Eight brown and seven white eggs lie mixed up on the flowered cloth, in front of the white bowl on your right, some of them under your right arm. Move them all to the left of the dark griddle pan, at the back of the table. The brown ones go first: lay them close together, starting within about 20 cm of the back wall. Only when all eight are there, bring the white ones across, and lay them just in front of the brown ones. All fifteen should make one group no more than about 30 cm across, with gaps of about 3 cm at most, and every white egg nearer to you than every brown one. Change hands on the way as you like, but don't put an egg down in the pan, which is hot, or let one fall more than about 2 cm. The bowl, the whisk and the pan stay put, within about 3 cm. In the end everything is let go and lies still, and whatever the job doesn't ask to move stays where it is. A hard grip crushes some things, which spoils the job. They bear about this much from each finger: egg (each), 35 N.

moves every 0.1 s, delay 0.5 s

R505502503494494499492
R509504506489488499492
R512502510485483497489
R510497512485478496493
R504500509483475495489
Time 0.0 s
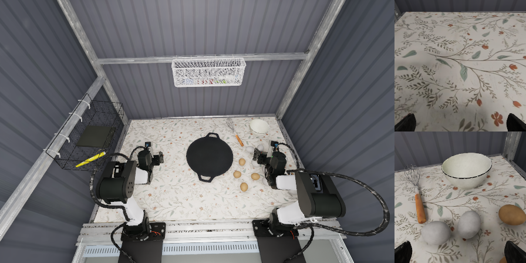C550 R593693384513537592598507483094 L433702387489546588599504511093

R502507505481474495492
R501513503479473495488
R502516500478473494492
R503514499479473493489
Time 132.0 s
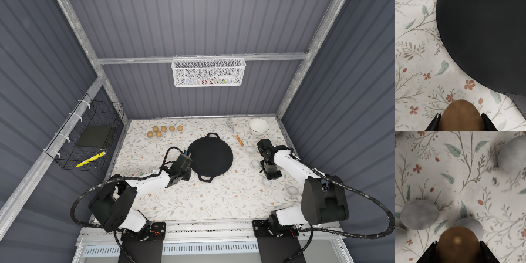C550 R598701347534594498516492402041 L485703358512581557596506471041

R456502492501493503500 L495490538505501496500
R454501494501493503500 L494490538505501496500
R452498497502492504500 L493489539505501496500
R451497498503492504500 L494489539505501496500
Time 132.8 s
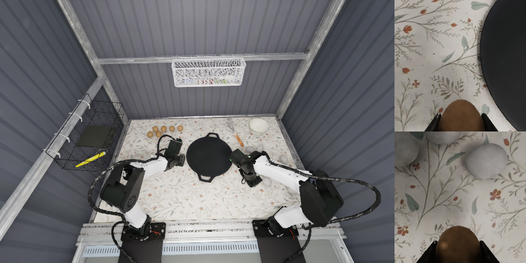C550 R569703342533594510543494410041 L473703380507581558598505481041

R450499496502491504500 L492491537504500497500
R450499496501491504500 L490493535503500497500
R449499496501491505500 L489495534502500498500
R449498495501491505500 L489495534502500498500
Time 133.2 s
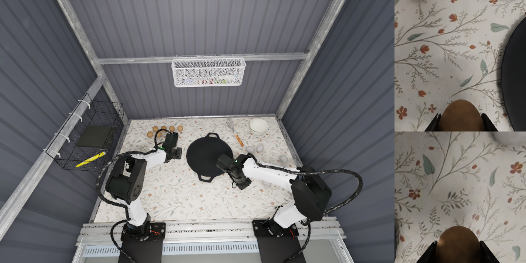C550 R555704341531594515554495416041 L468703391505580559599504485041

R449498494501490505500 L490495534502500498500
R448499494501490504500 L489494533502500498500
R449499493501489504500 L489494534502500498500
R449499493500489504500 L488495534502500498500
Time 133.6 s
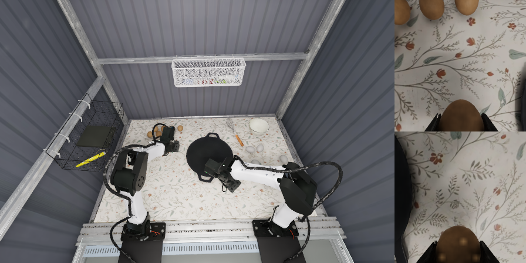C550 R543704339529594518563496423041 L464702401503579561599504490041

R450499493500488503500 L488497533502500498500
R450500493500488501500 L489501532501499498500
R454502491499488500500 L490504530500499498500
R468501492499490499500 L494503522
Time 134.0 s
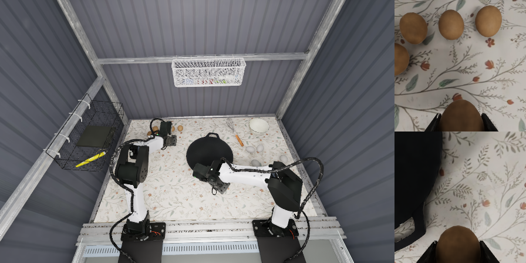C550 R526705338525594523573497431041 L458702413500579562600504495041

R476506493498492498500 L496506517500500498500
R480508494498493497500 L498507513
R479511494498493497500 L499507515500501497500
R481509493498494498500 L499506513
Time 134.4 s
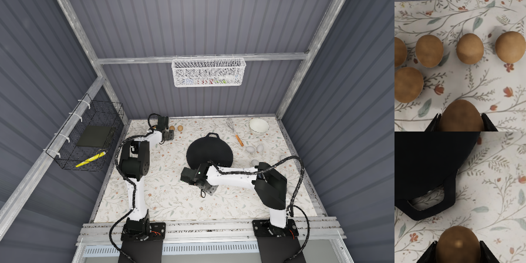C550 R513706337521594526579499439041 L453702422497578562600504500041

R486508494498495498500 L499504512
R490506496499497499500 L501502509502501497500
R492507496 L502501509502501498500
R493507495499498499500 L503501509502502498500
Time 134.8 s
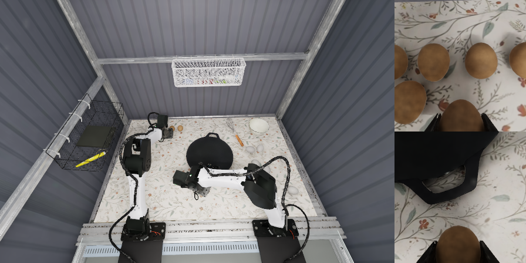C550 R503709336521594526584496446041 L450707428495580560600504502041

R492508496 L503501510502502497500
R492509496 L503501509502502497500
R491506496 L502500508502502497500
R490503496 L503498507503502497500
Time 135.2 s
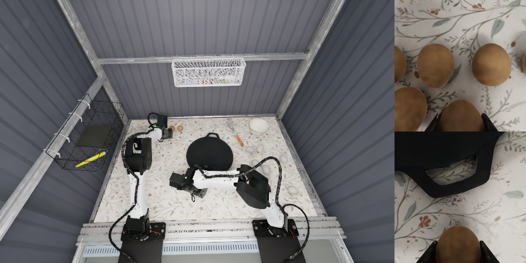C550 R501712335523594526586493449041 L448710430494581559600505503041

R491502496 L503497507503502497500
R492502496 L503496506503502497500
R492502496 L503497506503502497500
R493502496 L503497506503502497500
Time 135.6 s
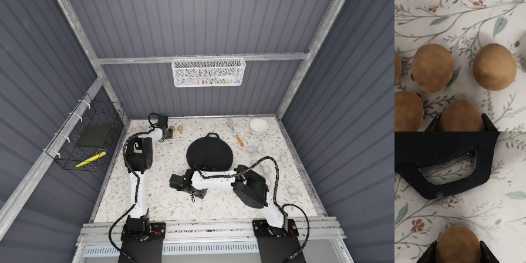C550 R501715335526593525586490450041 L448712431494581558600505503041

R493501497 L503496506503502498500
R494501498 L503497505502501499500
R496500499 L502497504
R497501499 L502497504
L501497503
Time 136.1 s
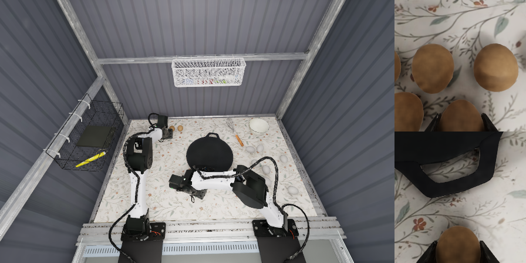C550 R501716335525593526586491450041 L448712431495581558600505503041

L501497502
L501498501
hold
hold
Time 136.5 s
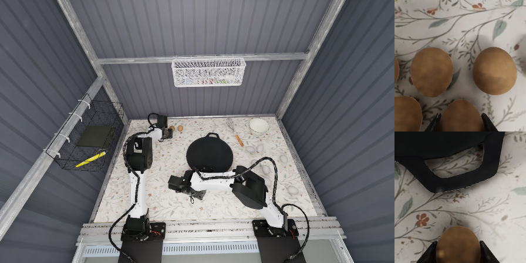C550 R499716334524593526587491451041 L448712432496580559600503503041

hold
hold
L500501498
R501500499499500499514 L500501498500500500514
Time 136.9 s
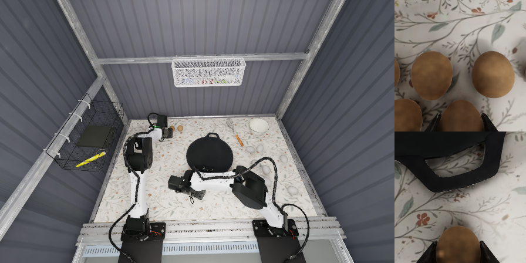C550 R499716334524593526587492451041 L448711433496580560600503502041

R501500500499500499514 L500501498500500500509
R501500500500500499509
R501497502 L500502498
R501496502 L500502498
R501496502 L500502498
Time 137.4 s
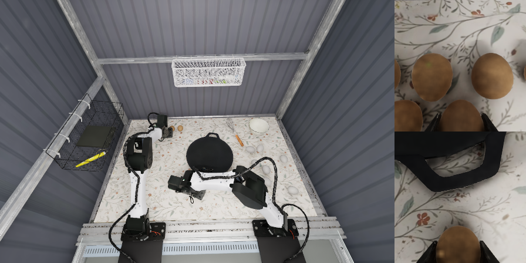C550 R499716334524594526587492451041 L448711433496580560600503502041

R502496502 L500502498
R501488499 L500493490
R499479496 L500485483
R497468493501499500500 L501472475500502499500
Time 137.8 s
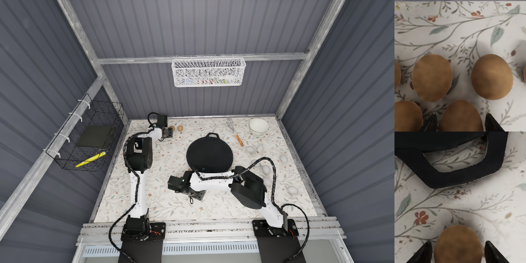C550 R498717334524594524587491451054 L449711433496579561600503502050

R498462490500497500500 L502453476503503499500
R511461492500494500500 L507448472505505498500
R522461494499492501500 L511456468505506498500
R534469498499490501500 L515472462503507498500
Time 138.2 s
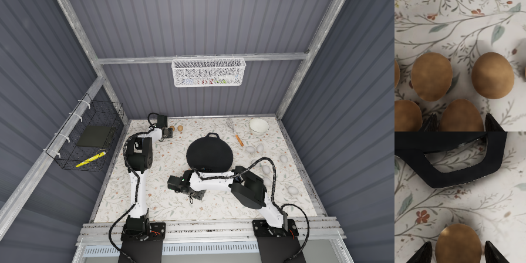C550 R499716334524594524587491451054 L448711433496580561600503502050

R541481501498488501500 L521483463504508499500
R542493504498487500500 L525487464505509498500
R539499509498487502500 L526486466506509498500
R535500510498487504500 L525483469507509497500
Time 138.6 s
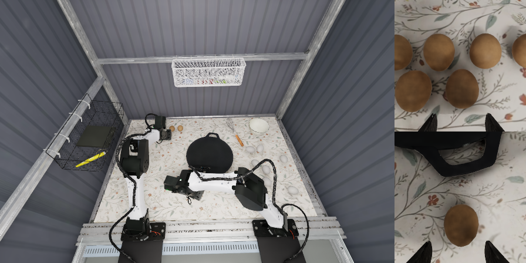C550 R497707331523594525589491455054 L448704423498580560600502501050

R533499509498486505500 L524482470508509497500
R531499509498486505500 L525483469508509497500
R531499509498485505500 L525485468507509497500
R532500509498485505500 L526486468507508497500
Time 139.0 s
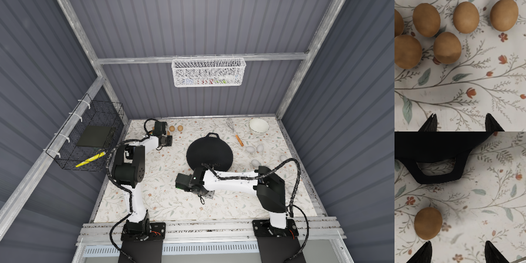C550 R510701329522594526593487466054 L453703409503581559600500495050

R532501508498485504500 L525487469507508497500
R532501507498485504500 L524488468506508497500
R531502507498484504500 L524489468506507497500
R532503507498484504500 L523489467505507496504
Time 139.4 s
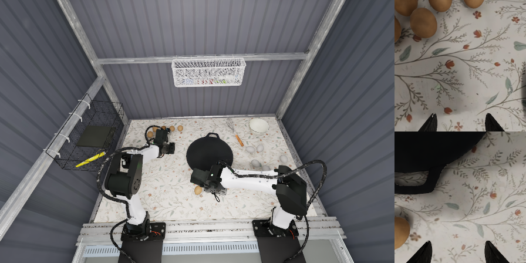C550 R523701331519595526597487478054 L460702396510579561599498487050

R532503507498484504500 L523490466505507496500
R531503507498483504500 L522491466505506496500
R531503506498483504500 L523492466504506496500
R531503506498482503500 L522493466504505496500
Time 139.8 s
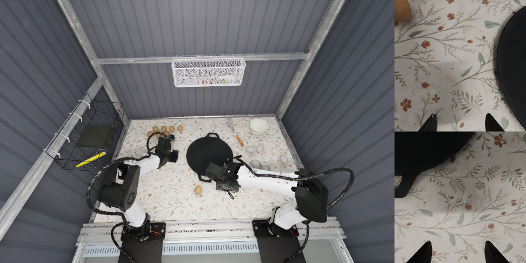C550 R535701333515596525599487490054 L467701383516577562597498478050

R531503506498482503500 L521493466504505496500
R531503505498481503500 L519494466504504496500
R532504504498481503500 L518495466504504496500
R532504503498481503500 L518495467504503496500
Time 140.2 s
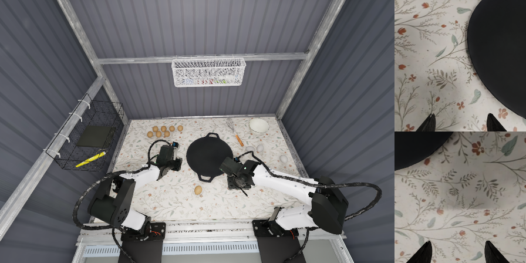C550 R547701335511597523599488502054 L474700370524574563595496469053

R532505503498480503500 L518496467503503497500
R532505502498480502500 L518496467503503497500
R531505501498479502500 L516497467503502497500
R531505501498479502500 L514498466502502497500
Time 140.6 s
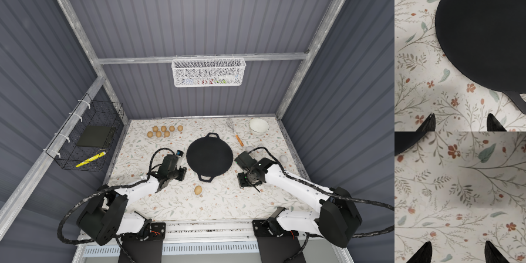C550 R558701336508597521599489513054 L481699359531572561592493461053

R530505501499480503500 L513499467502501498500
R518504501500483503500 L506499479
R514504501500484503500 L503502482500498500500
R511504502500485503500 L501503484500497500500
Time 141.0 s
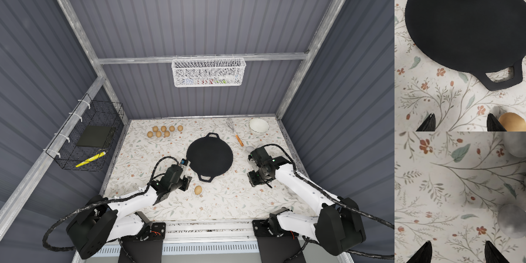C550 R570702338506598519596490525054 L488699346539570560588491453053

R514503503500488503500 L502504482500498501500
R512501505501490503500 L501503484501499501500
R508499506502492504500 L499502490
R506498507503493504500 L497502492501497501500
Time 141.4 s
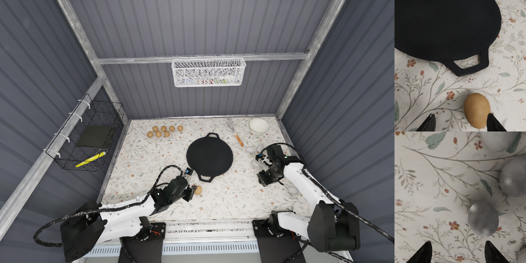C550 R582702339504598517593490537054 L496697334547566558583489445053

R505498507503495504500 L497502493500497501500
R504498507502496503500 L497502494
R504497507502496503500 L497503494500498502500
R504497507503497503500 L497503493
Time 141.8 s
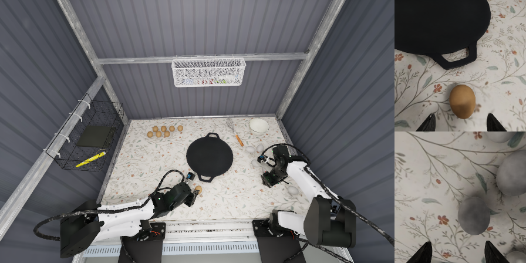C550 R587704337502599514588492547054 L498698328549566558582488444053

R503498505503498504500 L497503495501498502500
R500498505503498504500 L495503497501497502500
R498498505503499504500 L494502500501497502500
R497498505503499504500 L493502501501497502500
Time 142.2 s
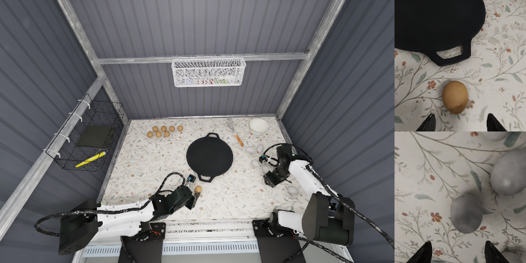C550 R590704338501599514585492552054 L500697325550565557582487443053

R497498505503500504500 L494502501501497502500
R497498505502501504500 L494502501501498502500
R498498505502501503500 L494503501501498502500
R499499504 L494503501
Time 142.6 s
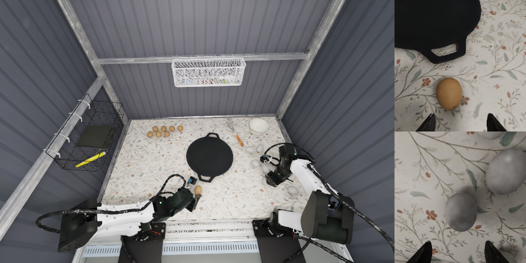C550 R592704338500599514584492554054 L500698323550565557581487443053

R499500503 L496502501
R500500502
hold
hold
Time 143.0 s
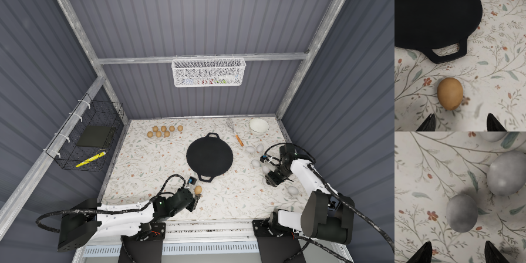C550 R591704339498599514584494554054 L500698323550565558582488444053

hold
hold
hold
hold
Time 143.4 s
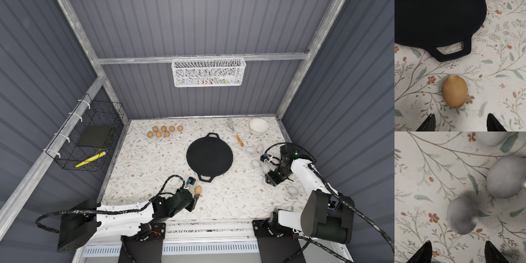C550 R591703339497599515584495554054 L499698323548565559583489445053

hold
L503507505498498503500
L506514509496497507500
L510522516495494511500
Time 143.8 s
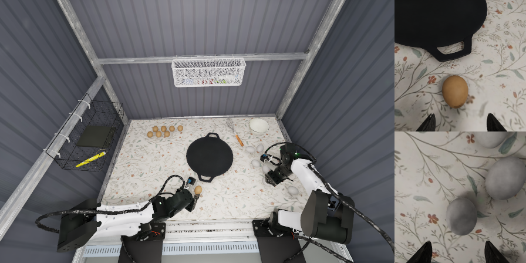C550 R591703340497599516584494554054 L499698323548565559583489445053

L516519522495493510500
L517514525496492508500
L515512524497492507500
L512507519498494504500
L508505514499495503500
L503502510500497502500
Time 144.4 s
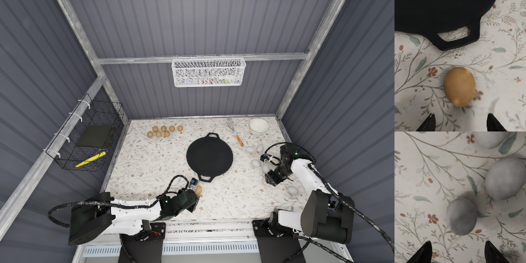C550 R591703340497599516584494554054 L499707324538574556585497447053

L501500508500497502500
L501499507
L501498506
L501499506500498501495
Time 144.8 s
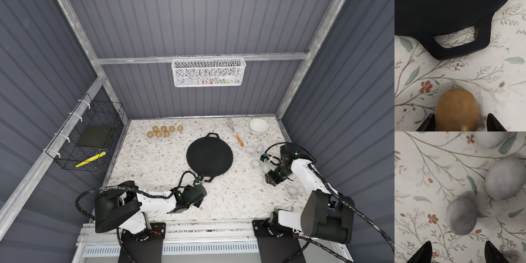C550 R591703340497599516584494554054 L504712330528579554587502452053

L500500505500498501495
L500500505500499500494
L500500503500499500494
L500500501500500500494
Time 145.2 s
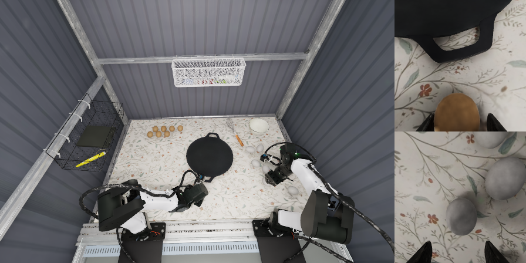C550 R591703340497599516584494554054 L504712331527579555588503452053

L501500500500500500494
L501500500500500500494
L501500500500500500494
L500500500500500500495
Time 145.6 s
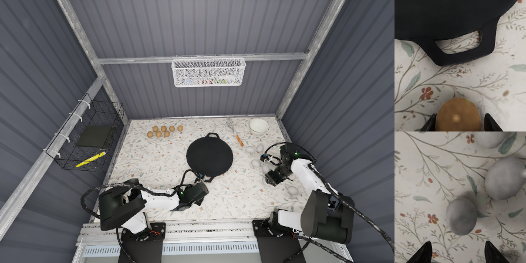C550 R591703340497599516584494554054 L504712332526579555589503454047

L500500499500500500495
L500488500500500500507
L499477501
L494467510501499499500
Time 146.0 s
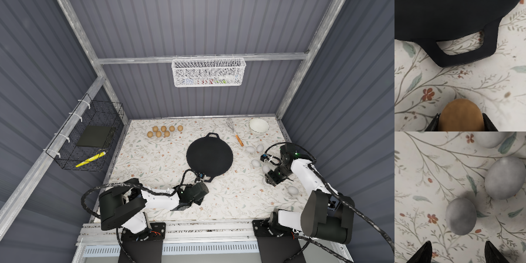C550 R591703340497599516584494554054 L504712332525579555589503454041

L490461518501498498500
L482471527501496499500
L479484529499497500500
L479494530499499501500
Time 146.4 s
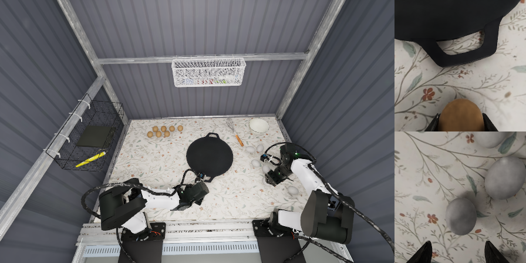C550 R591703340497599516584494554054 L504712332524580555589504454041

L481496531499500500500
L486494533500501498500
L488495535501501497500
L489495537501501497500
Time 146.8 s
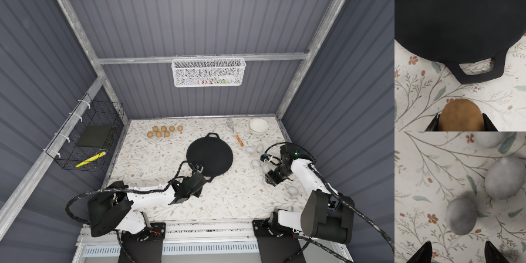C550 R591703340497599516584494554054 L501702339523578558592503460041

L491494539502501496500
L493491541503501496500
L494490542504501495500
L495491543504501495500
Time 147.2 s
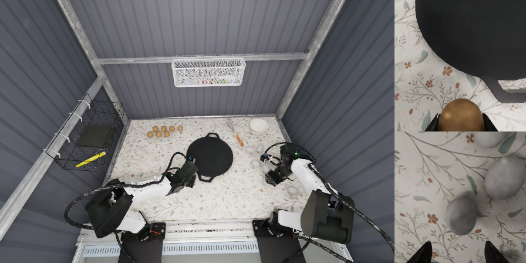C550 R591703340497599516584494554054 L490702351515580558595505468041

L495491544504501496500
L496491545505500496500
L497490546505500496500
L498491547505500496500
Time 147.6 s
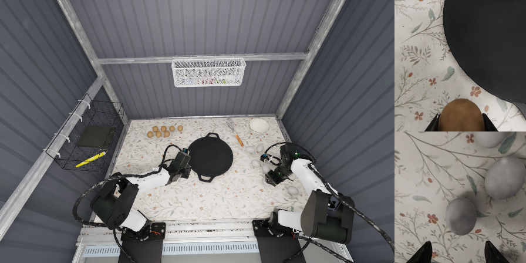C550 R591703340497599516584494554054 L483703362511581557596505474041

L498491548505499496500
L498491548505499496500
L497491547504499496500
L497491547504499497500
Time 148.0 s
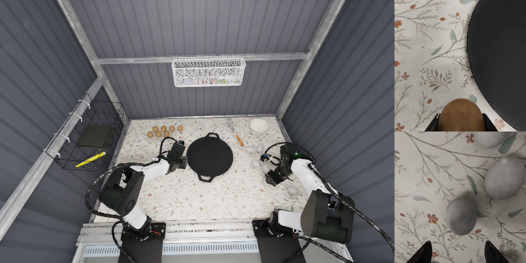C550 R591703340497599516584494554054 L478703374509581558598505479041

L496493545503499497500
L495495543502498498500
L494497542501498498500
L493497542501498498500
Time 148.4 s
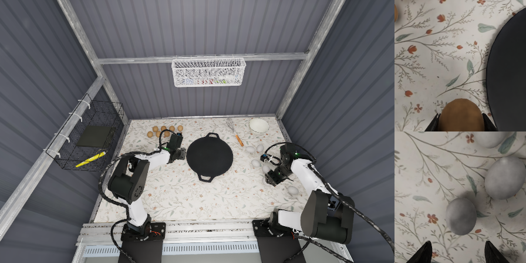C550 R591703340497599516584494554054 L474703389506580559599504485041

L493496542501498498500
L492499541501497498500
L493501539500497498500
L496502526
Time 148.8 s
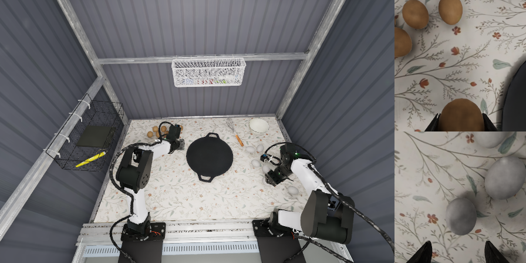C550 R591703340497599516584494554054 L471702406503578562600503491041

L496507520499498499500
L496509516498498499500
L497509519
L496508517500498499500
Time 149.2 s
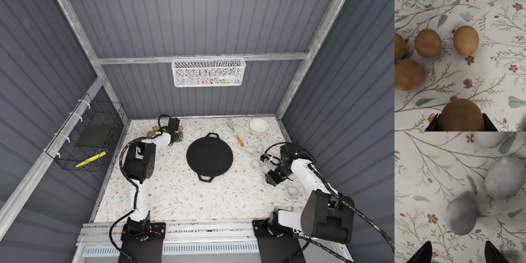C550 R591703340497599516584494554054 L468701419500578563600503496041

L496507512
L497506509500499499500
L498504508
L498504508
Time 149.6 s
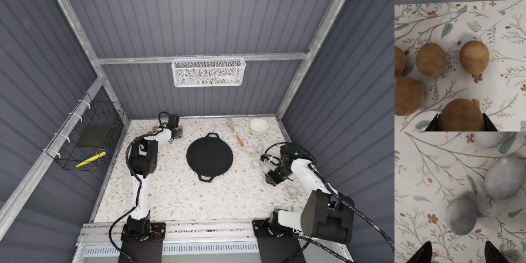C550 R591703340497599516584494554054 L466705428498579561600503499041

L498504508
L499504508501499499500
L500503509
L500499508
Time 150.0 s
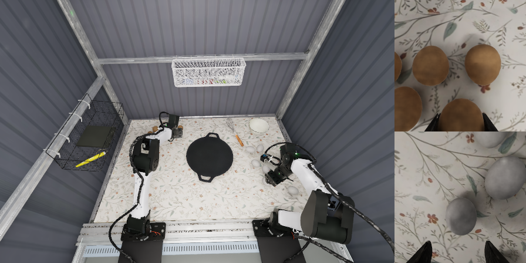C550 R591703339497599516584494554054 L465709430497580560600504501041

L500497506
L500496505
L500496505
L500496505
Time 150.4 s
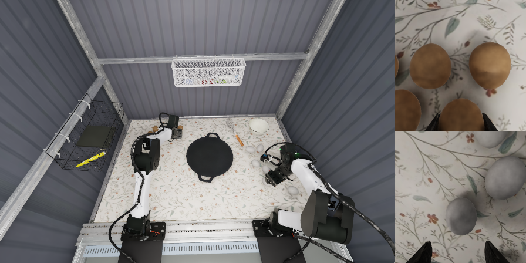C550 R591703339497599516584494554054 L464712431496581559600504501041

L500497504
L501498503
L501499502
L502499502
L502499502
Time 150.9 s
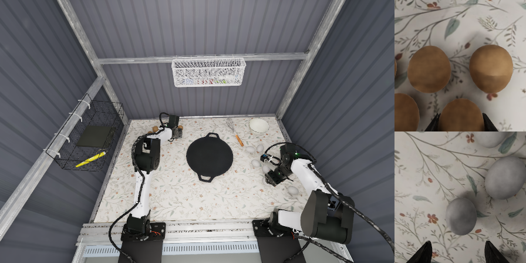C550 R591703339497599516584494554054 L464712432496581559600504502041

L502499502
L502500501
hold
hold
hold
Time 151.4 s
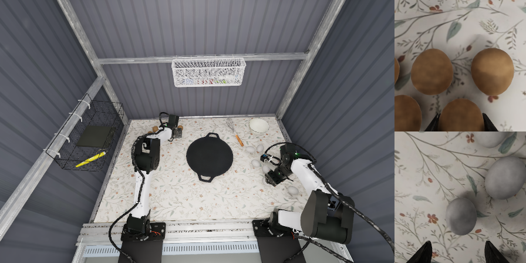C550 R591703339497599516584494554054 L463711433496580559600504502041

hold
L501501499500500500514
L500501499500500500509
hold
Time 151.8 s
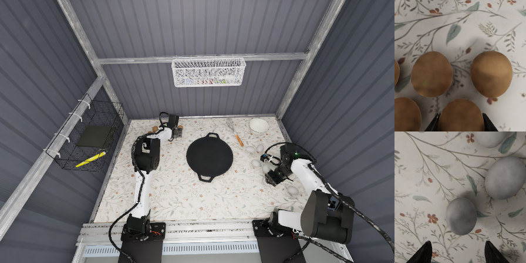C550 R591703339497599516584494554054 L464711433496580560600503502041

L500502498
L500502497
L500502497
L500502497
